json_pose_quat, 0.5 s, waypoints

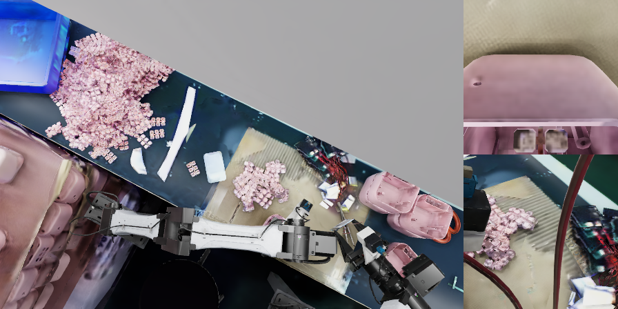R 270 -269 156, 48 78 -40, 85 -53 -1, 53. L 175 -135 76, 0 -1 -100, -17 -99 1, 28. Camera 149 2 1014, 18 9 -98, 46 -89 0
{"right": {"position": [0.270, -0.269, 0.156], "rotation": [0.269, -0.732, -0.406, -0.476], "gripper": 0.053}, "left": {"position": [0.175, -0.135, 0.076], "rotation": [0.005, 0.996, -0.084, 0.000], "gripper": 0.028}}

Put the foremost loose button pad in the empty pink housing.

{"right": {"gripper": 0.050}, "left": {"position": [0.174, -0.135, 0.058], "rotation": [-0.001, 0.996, -0.084, -0.001], "gripper": 0.023}}
